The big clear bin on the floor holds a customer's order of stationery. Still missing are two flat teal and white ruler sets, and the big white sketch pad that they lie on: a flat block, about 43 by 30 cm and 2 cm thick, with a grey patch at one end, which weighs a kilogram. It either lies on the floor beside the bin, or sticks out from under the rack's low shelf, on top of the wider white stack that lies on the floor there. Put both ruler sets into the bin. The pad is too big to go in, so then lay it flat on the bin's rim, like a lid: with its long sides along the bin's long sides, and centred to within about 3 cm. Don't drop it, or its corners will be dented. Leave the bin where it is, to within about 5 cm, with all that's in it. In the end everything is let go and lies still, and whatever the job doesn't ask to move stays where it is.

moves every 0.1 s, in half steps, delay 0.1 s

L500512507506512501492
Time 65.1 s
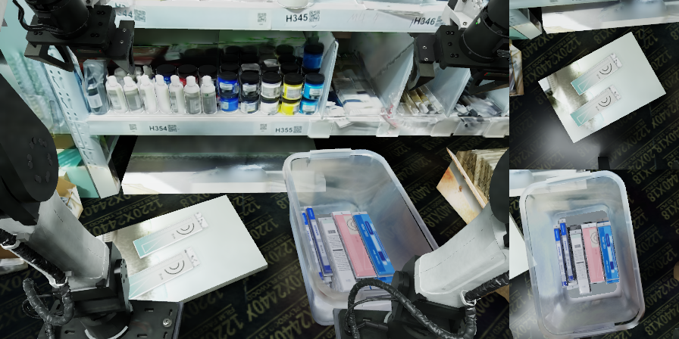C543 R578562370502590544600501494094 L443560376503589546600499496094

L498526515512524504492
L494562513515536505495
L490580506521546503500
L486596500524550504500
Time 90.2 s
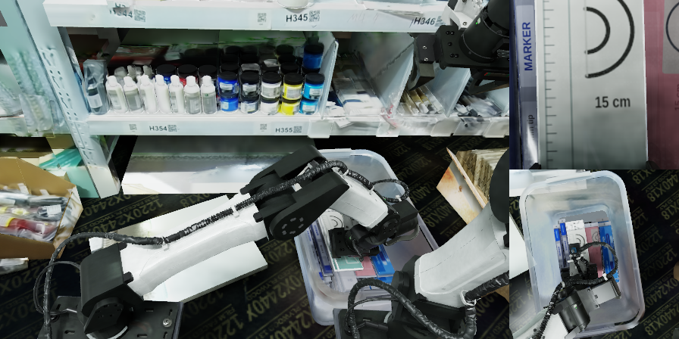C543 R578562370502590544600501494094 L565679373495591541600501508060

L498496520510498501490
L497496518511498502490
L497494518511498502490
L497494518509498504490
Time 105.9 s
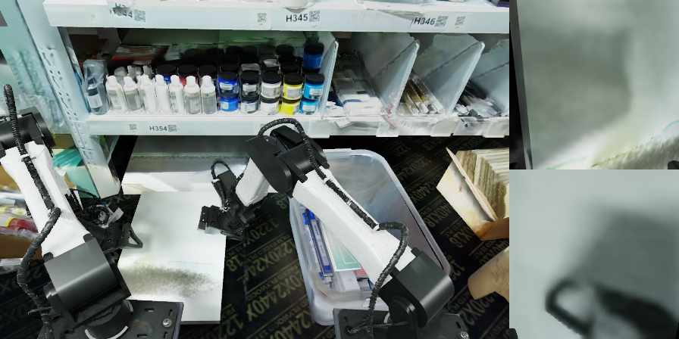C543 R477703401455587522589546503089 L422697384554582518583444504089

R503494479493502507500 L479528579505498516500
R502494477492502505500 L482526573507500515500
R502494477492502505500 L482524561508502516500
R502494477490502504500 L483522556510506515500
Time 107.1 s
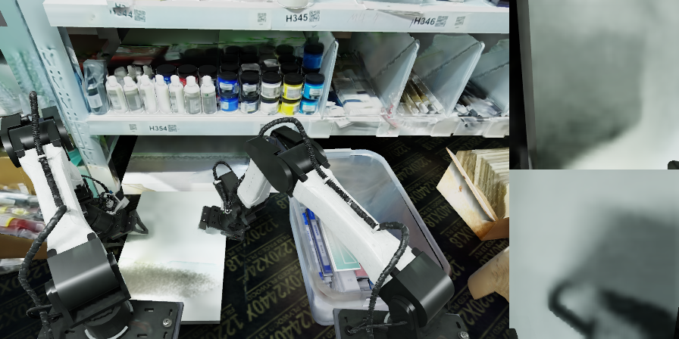C543 R477702401453585524588547502089 L422700394552584518584447505089

R504496481489500502500 L482508521508502509500
R506496480489500502500 L481502512507500507500
R504496481489500502500 L483502511507500507500
R505490482489500502500 L488494515507500507500
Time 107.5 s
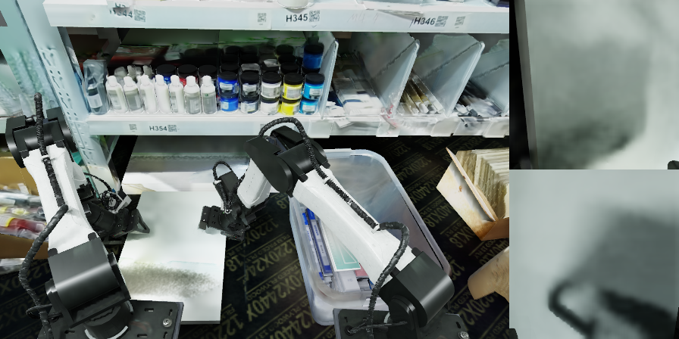C543 R477702400453585523588548502089 L422701395551584519585447503089

R506484487489500502500 L496486517504500507500
R504488491491500501500 L495490515504500507500
R500490496 L497494514504500507500
R481482500499498506500 L513494509503502501500
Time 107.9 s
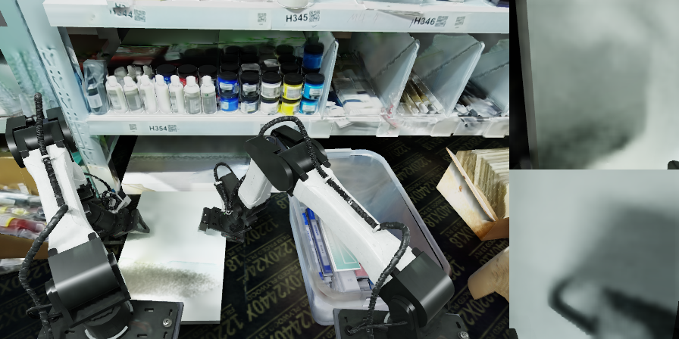C543 R477702399452585521587549501089 L422701396551584519585447504088

R463472505500494512500 L530494502501504494500
R422440507507484526500 L564488486496506479500
R386410510512476542500 L600482470490506466500
R348376506518468555500 L630472456485506450500
R312342502523458570500 L660464439478506436500
R311338504524456572500 L660462442478506436500
R310334502524456572500 L661460441478506436500
R303316511531456575500 L659450449484506434500
R299296518539456577500 L658442457490506435500
R295274520547456582500 L657426460497506436500
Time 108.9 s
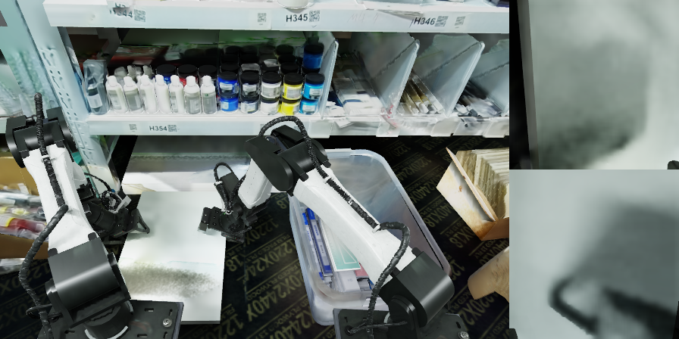C543 R477702399452585521587549501089 L422701396551584519585447505088

R291250521555456584500 L655412464503506434500
R288226520562456584500 L654392467511506431500
R280202526572456587500 L646374472516506428500
R268190549577454588500 L633368494518506432500
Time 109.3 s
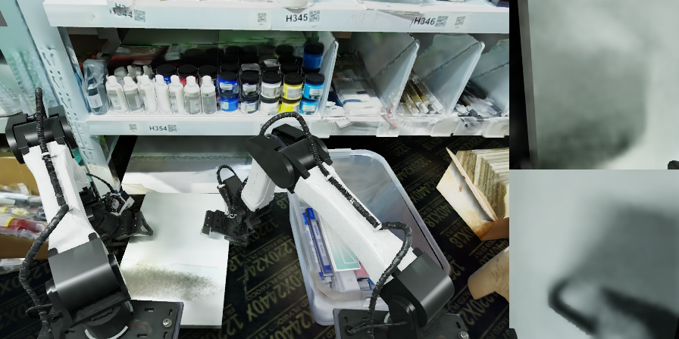C543 R481702394454586521588547500089 L426699393551583523585447500089

R255184572581454591500 L620368519521506432500
R246192592579452592500 L614384539518506434500
R247202601575450590500 L617396547512508436500
R245210609573448589500 L620408547504510436500
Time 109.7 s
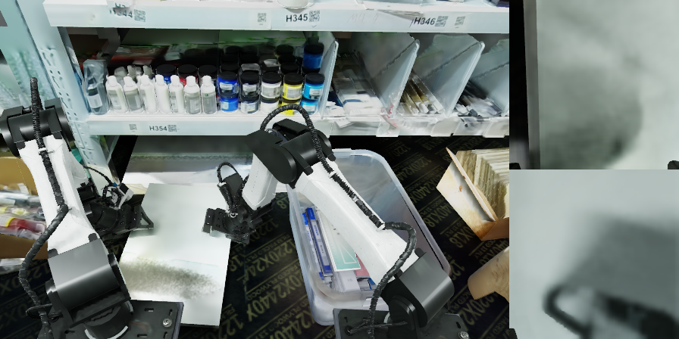C543 R480698396454585525588547503090 L425694399552580530585448494089

R247214617570448588500 L623414548500510436500
R258234608563448585500 L636430528490510431500
R272262589557446580500 L651450499476512428500
R292314549540444571500 L665482455459512424500
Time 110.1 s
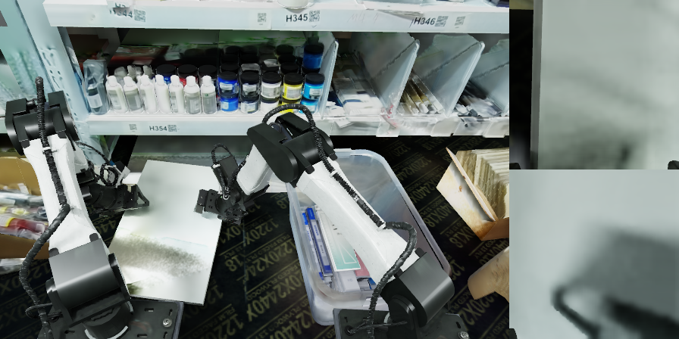C543 R474689411450581532586551506090 L419688417547578541588454487089

R307360513527444566500 L676502420446512423500
R315380491521446563500 L680508399440512424500
R318384485521446563500 L678504392440512427500
R309360493527448566500 L670486402448510429500
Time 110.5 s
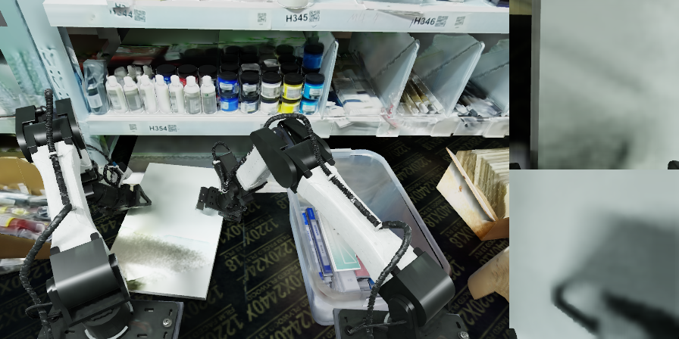C543 R475694412452584527587549503090 L420693417549579536586451490089

R306346497531448568500 L669482405452510431500
R306346497532448570500 L669484405455510432500
R306346497532448570500 L669484405455510432500
R306346497532448570500 L669484405455510432500
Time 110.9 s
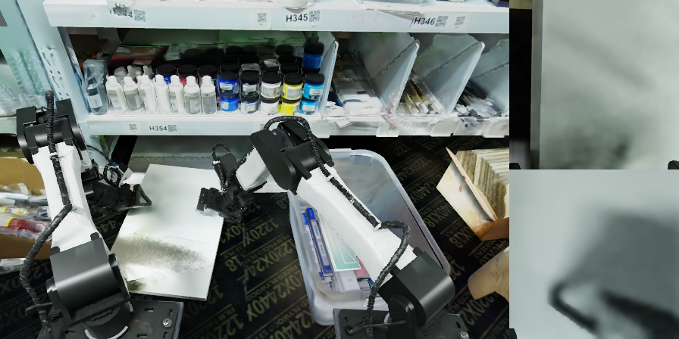C543 R475695412453584525587549502090 L420693417550579535586450491089

R306346497532448570500 L668482406455510432500
R306346497534448569500 L669484405455510432500
R306346497534448569500 L669484405455510432500
R347376509531466556493 L636490424460512447493
R388406521527482542493 L605498441467514462493
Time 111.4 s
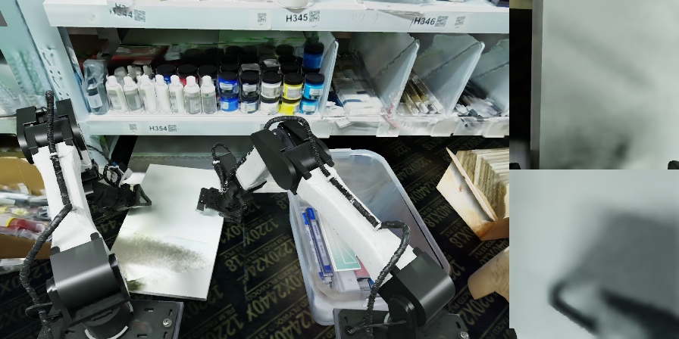C543 R475695412453585525587548502088 L420693417550580534586450492088

R428436517521498529495 L573502459472518475494
R465464512517512515500 L545502474481520488500
R492478503513516506500 L523504483486520497500
R518490495508520495500 L498504494493520504500
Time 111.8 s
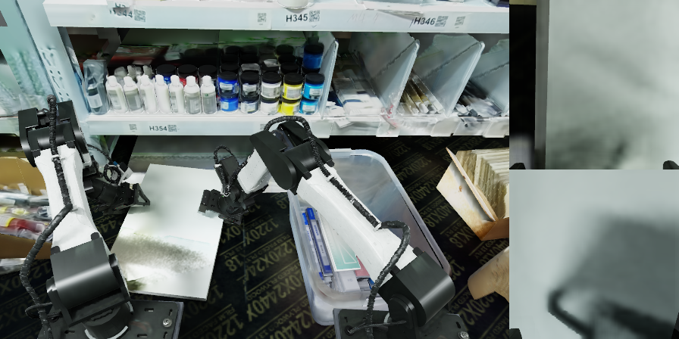C543 R476698408452584526586550498084 L420694418551581529586449491083

R518482510508516495500 L495508484493516504500
R508468531509510499500 L492512472492514503500
R495462534507502503500 L487516456487510501500
R495468522501496502500 L480524446484508501500
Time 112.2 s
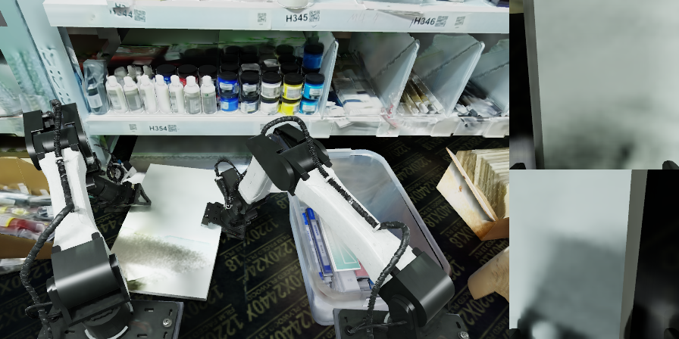C543 R479702402455587523588547493084 L420694419552582526586451485082

R498476511495492503500 L477530437481508503500
R499482503489488502500 L477532434481506503500
R494486502492488503500 L474526441482504505500
R488492503494490502500 L475522449484502505500
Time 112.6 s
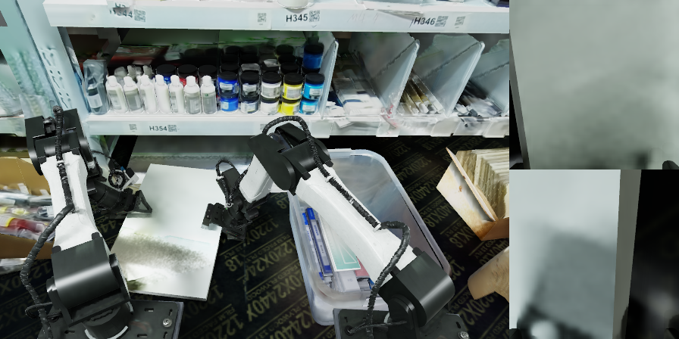C543 R479702400454587516587548492084 L422699413555581519584448483082

R487496506500492500500 L475516461488502507500
R486500509503494501500 L474512467489502509500
R492504505 L474510469489500509500
R497506507 L474510469489500509500
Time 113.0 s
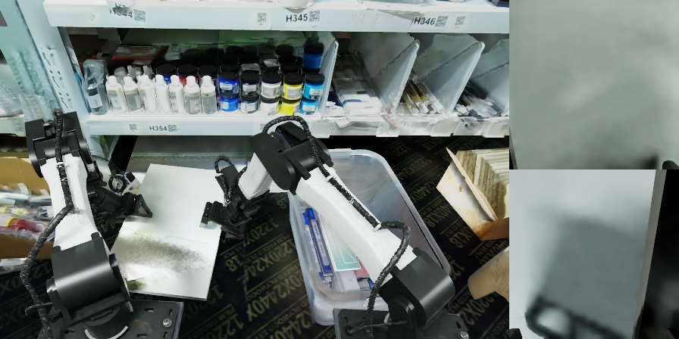C543 R478701400452587514587549492084 L422700412555581518583447483082

R500506507 L474510469489500509500
R500506507 L474510469489500509500
R498506508 L472510470489500509500
R500506507 L472510470489500509500
R502506506 L475508471491500508500
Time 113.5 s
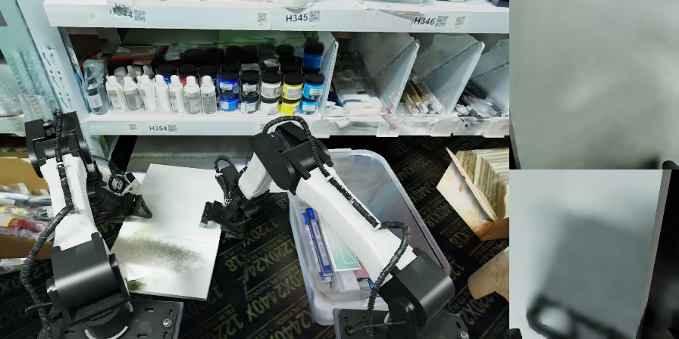C543 R477700401451586514586550493084 L421700411554582517584448483082

R503508501 L482506476492500505500
R504508500 L492502484495500503500
R503506501 L497502492
L498502494
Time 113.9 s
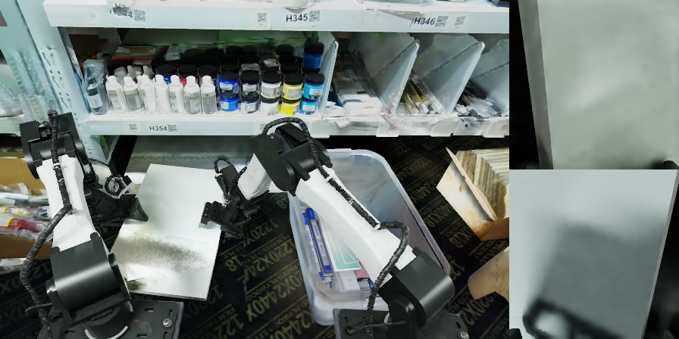C543 R477702401452587513587549494084 L419701409553583516585449485082

R500498504 L498502494
L498500494
L500500496
hold
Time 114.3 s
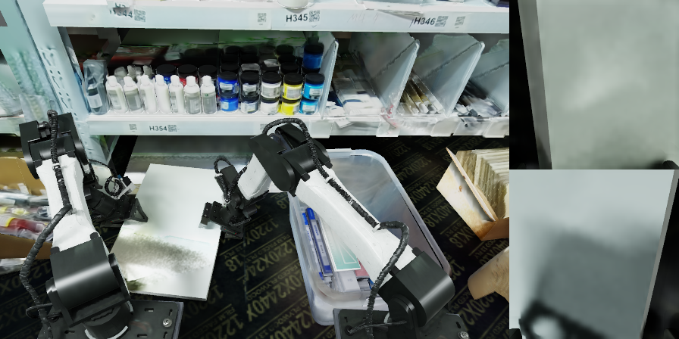C543 R477702401452587513587549494084 L419701408553583515585449485082

hold
hold
R496500500500502500495 L500498504499502503495
R491500501500504500495 L500500504499504503495
R482492505502502503491 L509500499497504499491
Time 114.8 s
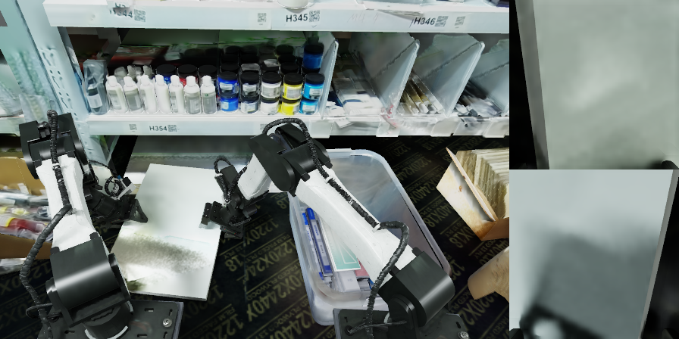C543 R477702401452587514587549494079 L419701408554583515584448485079

R472486508504500507491 L516500495495504496491
R453472508507496515491 L532500487493504488491
R436458512511492521491 L546500476488504484491
R434454511512492523491 L554500473487504480491
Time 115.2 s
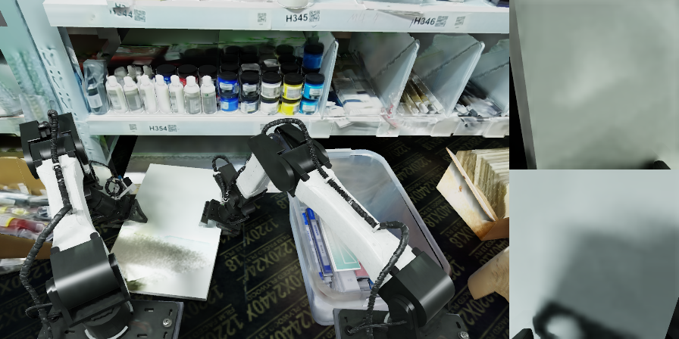C543 R475700402451586515587550496067 L420701407555582514584447486071

R427444515513490528491 L561500469484504479495
R424442515514490529491 L561502469484504479495
R424442515514490529495 L561502469484504479495
R424442515513490528495 L560502467484504479506
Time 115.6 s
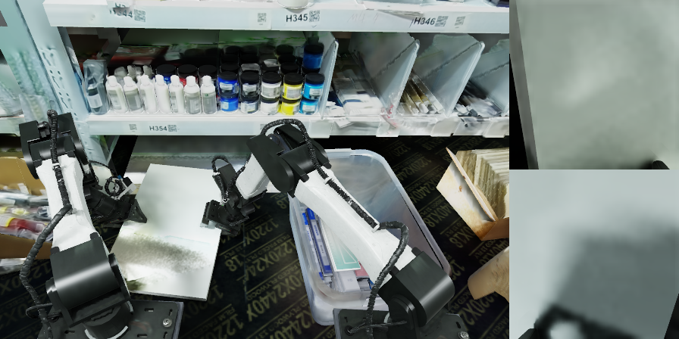C543 R476701402452586515587549496063 L420701407555582514583447485070

R424442515513490528495 L561502469484504479500
R424442515513490528506 L561502469484504479500
R424442515513490528500 L561502469484504479500
R424442515513490528500 L561502469484504479500
R424442515513490528500 L560502467484504479500
R407412521517486534500 L569484466482504476500
R389382527519484542500 L576466464482502471500
R386354525519482545500 L576442459479502471500
R382326523518480548500 L571418460477500472500
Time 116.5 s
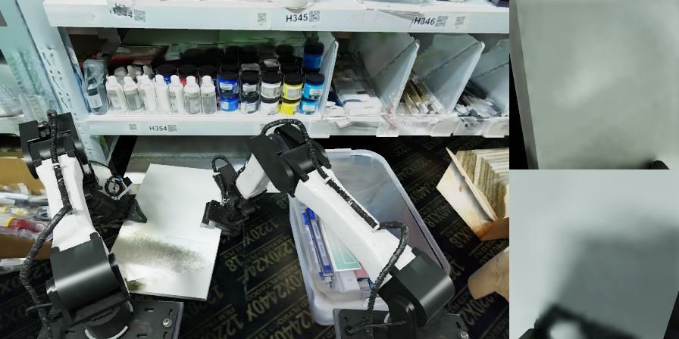C543 R476701401451586513587550496063 L420701405554583513584447486070

R387306508515480547500 L572394445476498470500
R389288497513480546500 L572372438476494470500
R390284479514478545500 L572366415480490468500
R388290469519476545500 L568368405487484468500
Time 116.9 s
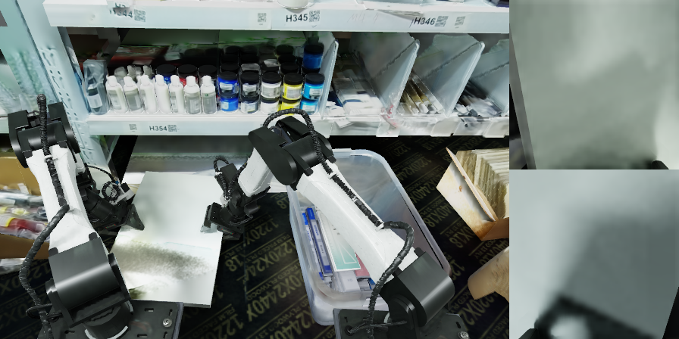C543 R477696393450586504586550495063 L421695394553585505585447494069

R397292468523476544500 L573368406496482467500
R409296468525476543500 L580370409500482467500
R424286489528480544500 L590358443505486466500
R434276508529484543500 L596344472509490466500
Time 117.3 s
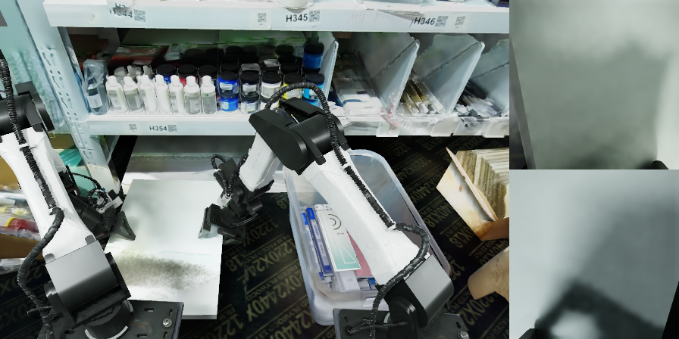C543 R479681378449586494586551501063 L423680374552585505585448505069

R442268527529488543500 L599334504510494468500
R450264534527490542500 L602330516510494468500
R460266535523490540500 L608332522509496466500
R469272529519492538500 L612334519506498465500
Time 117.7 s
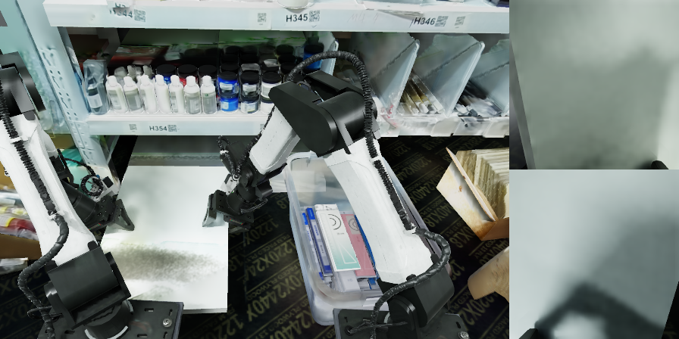C543 R484662378448585497585552505063 L428660373551586509586449505069

R475276520516492537500 L614336516505498466500
R481282512514492536500 L616338512505500466500
R497294507512492535500 L629346509505500466500
R513308501511492536500 L637354508504500469500
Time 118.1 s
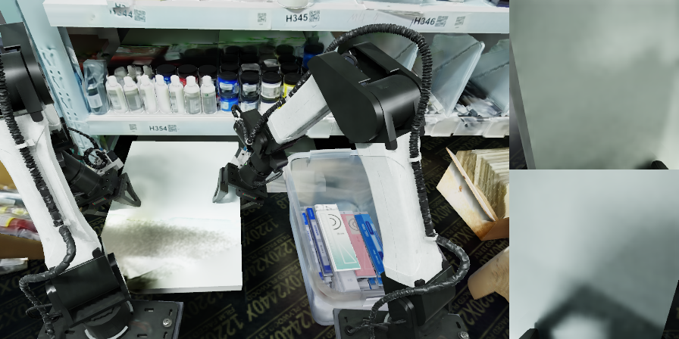C543 R492643381449586499586551506063 L436642375551585512585448504069

R534334498508492535500 L654374507506502468500
R549354495505492535500 L663388508507502470500
R560384493504492533500 L670412511510504470500
R567404493504492533500 L673426516512504471500
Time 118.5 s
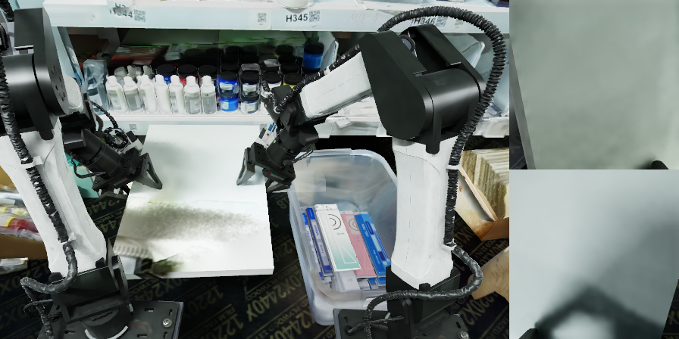C543 R508632380450586497586551505063 L453630374552585510585448505069

R569420497507494533500 L675436527520506471500
R570430498509494532500 L676438536524508471500
R571432500509496532500 L678434542530508472500
R570434498509496532500 L679430548533510470500
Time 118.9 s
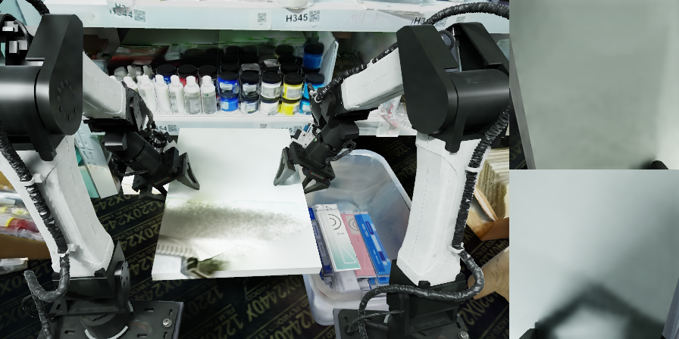C543 R529632379450586493586550503063 L474630373552585507585448507069

R571436496508498531500 L683424550535510469500
R568438495506498532500 L686420551536510468500
R568440495505498530500 L690416550535508466500
R565442494502496529500 L696412552534506464500
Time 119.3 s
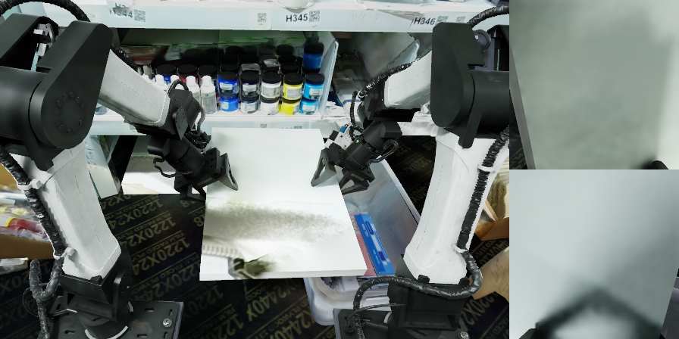C543 R550631378449586495586551502062 L494629373552585509585447504069

R563448495500496531500 L700412554533506463500
R564454493498496530500 L706410557533506463500
R564460488495498529506 L712410558534506460500
R561462488492498529500 L717408559533504455500
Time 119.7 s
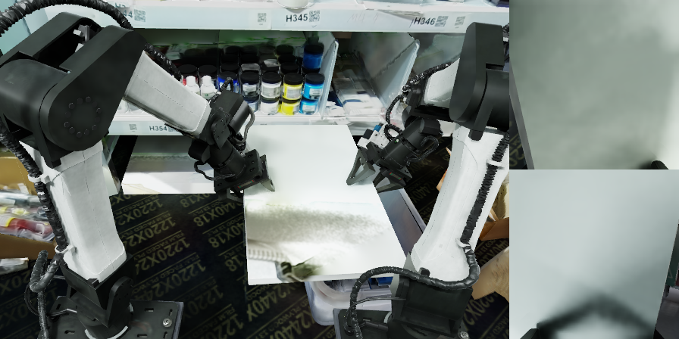C543 R570631380448585496585552504061 L514630373551585511585448505069

R550466485490498530500 L710410559532504454500
R541470486488498529500 L704410558532504454500
R521472484486498530500 L688408559531506452500
R507470481484498531500 L678406558531506452500
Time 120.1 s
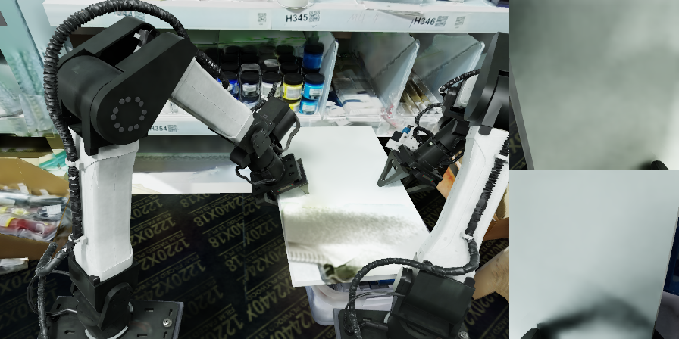C543 R587635383448585496585552506061 L531633374551585513585448506069

R489466479484500531500 L661402557531506452500
R480464475483502530500 L652398553531508452500
R463456471483502530500 L635392552531508452500
R450450470481502531500 L622388551531510452500
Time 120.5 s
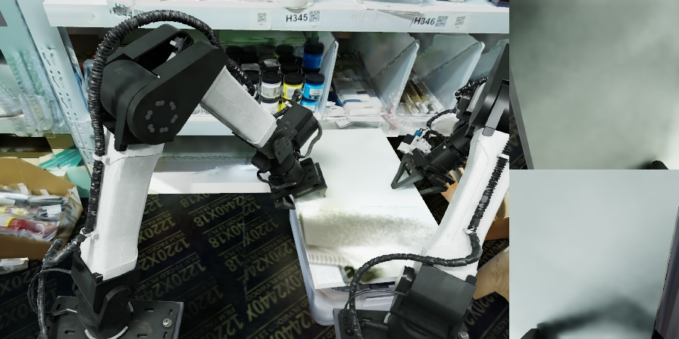C543 R594638384448585496585552508061 L538636375550586513586449507069

R442448468481504531500 L615384551533510451500
R441446466480504529500 L612382550533510451500
R440448465480504529500 L612382550533510451500
R440448465480504529500 L612384550533510451500
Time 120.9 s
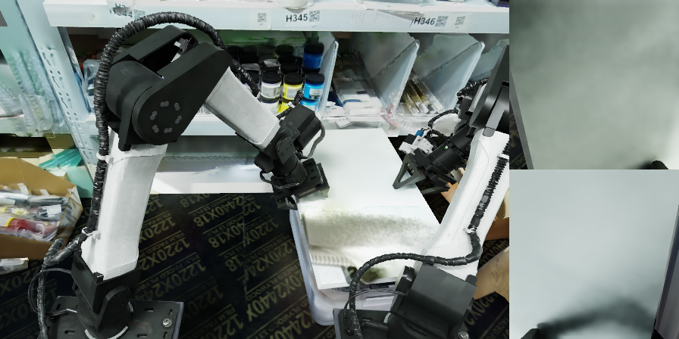C543 R594638385448585496585552509061 L539637375550586513585449508069

R440448465480504529500 L612384550533510451500
R440448465480504529500 L612384550533510451500
R442456468480504529500 L614390553533510451500
R443464470481506531500 L616396557533512451500
R445474473481506531500 L621408561533512451500
R446484475481506531500 L623416564535512450500
R447488476481506531500 L624418566535512450500
R446486478481506531500 L623418567535512450500
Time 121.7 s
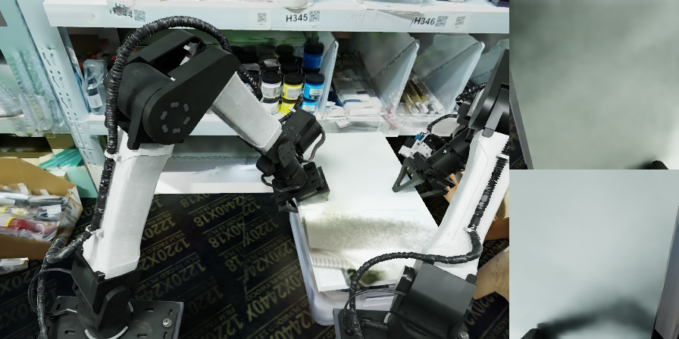C543 R596643385448585496585553508061 L540641376550586512586449508069

R445482476481506531500 L622414565536512449500
R442478475481506531500 L620410566536512449500
R440474472483506530500 L619406565536512449500
R437478471481506531500 L618408563536512449500
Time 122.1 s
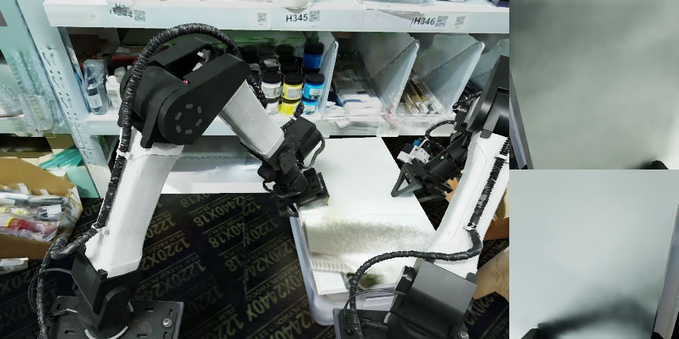C543 R597646386448585496585552508060 L541645377551585512585448508069

R441484471482506528506 L602422556532510456500
R446486470483506525500 L589434551527510464500
R455484474485506521500 L573446544524508471500
R464488477487504517500 L558460539520506480500
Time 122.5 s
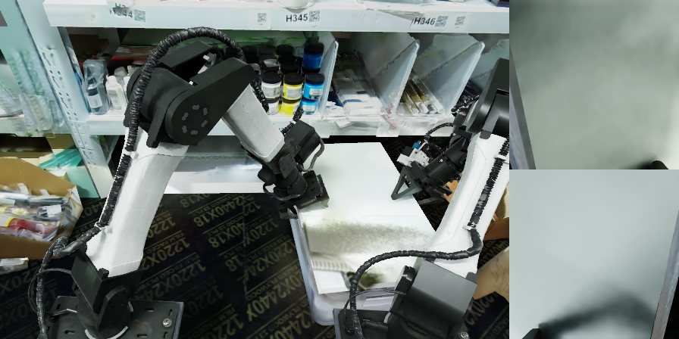C543 R597648386448586496585552508059 L541647377551585512585448508069

R476492480489504512500 L545474533516504485500
R484498482493504507506 L531486530514502491500
R484498482491504508500 L533486529514502491500
R482496483491504508500 L533484529514502491500
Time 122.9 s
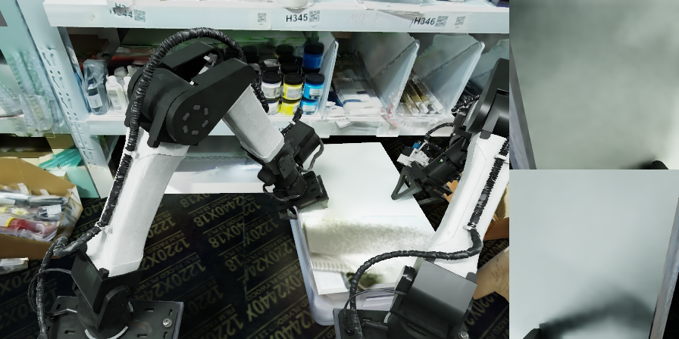C543 R598649386449586496586551508056 L540649377550586512586449509067

R481496481492504510506 L540474529513504487506
R479496482492504510500 L540474529513504487500
R479496482492504510500 L540476529513504487500
R479496482492504510500 L540476529513504487500
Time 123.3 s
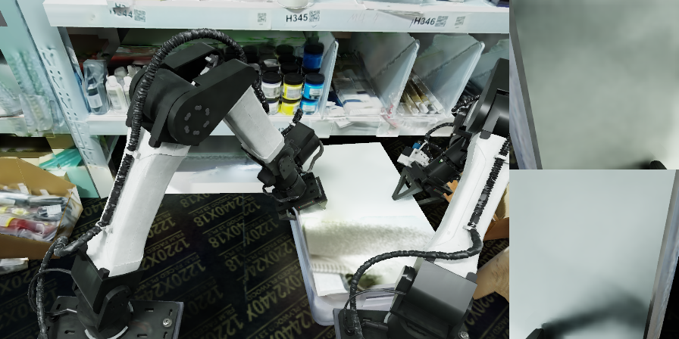C543 R598649386449586496586551508056 L540649377549586512586449509067

R479496482492504510500 L540476529513504487500
R481496481492504510500 L540476529513504487500
R492498491496502505530 L519488514507502493518
R504500500500500500530 L497500499500500500518
R509492504502500499518 L494494499499500498512
R513486506 L497482499
